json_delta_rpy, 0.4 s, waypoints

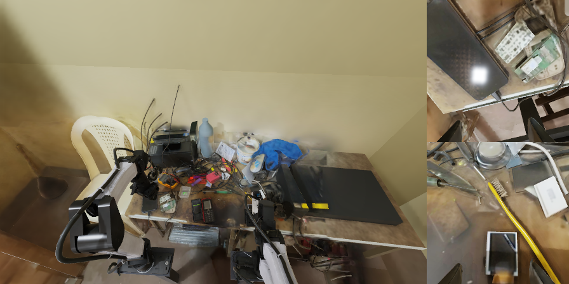R 220 -219 36, 69 8 -72, 10 -99 -2, 59. L 240 266 110, -1 0 -100, -35 -94 0, 58. Camera -109 -62 845, 69 5 -72, 5 -100 -2

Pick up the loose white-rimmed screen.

{"right": {"position": {"x": 3.9, "y": -7.6, "z": -3.7}, "rotation": {"roll": -1.2, "pitch": -1.2, "yaw": -0.1}, "grip": 0.50}, "left": {"position": {"x": 0.2, "y": 0.0, "z": -0.1}, "rotation": {"roll": 0.1, "pitch": 0.0, "yaw": -0.1}}}
